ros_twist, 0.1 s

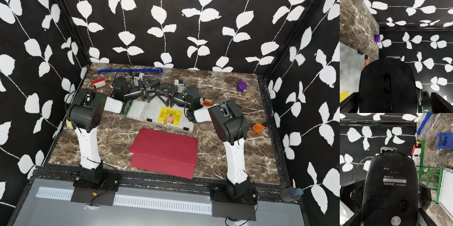R 422 69 166, 35 94 0, -3 1 -100, 61. L 447 83 171, 44 -90 -2, 2 -1 100, 84. Camera -175 -28 909, 54 4 -84, 9 -100 2

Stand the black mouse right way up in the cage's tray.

right_twist: {linear: {x: 0.000, y: 0.000, z: 0.000}, angular: {x: 0.00, y: 0.00, z: 0.00}}
right_gripper: {position: 0.056}
left_twist: {linear: {x: -0.004, y: -0.004, z: 0.000}, angular: {x: 0.00, y: 0.00, z: 0.00}}
left_gripper: {position: 0.084}
